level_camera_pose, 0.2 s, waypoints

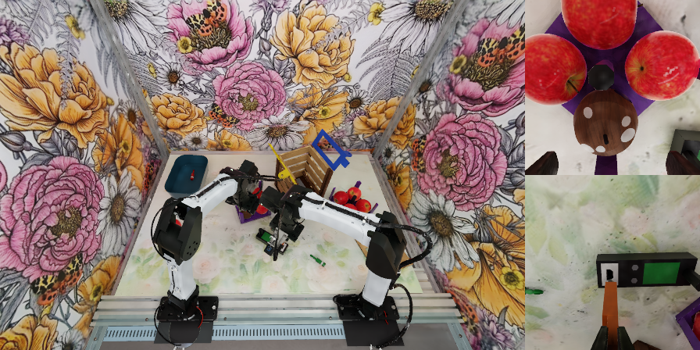R 86 758 345, -3 100 1, -82 -3 58, 8. L -61 788 488, 10 98 18, 89 -1 -45, 81. Camera 879, 1 77 64, 100 -1 0
R522690336497600501418497558008 L485697372510598518589499455081

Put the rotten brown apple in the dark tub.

R522691337500600502417499556001
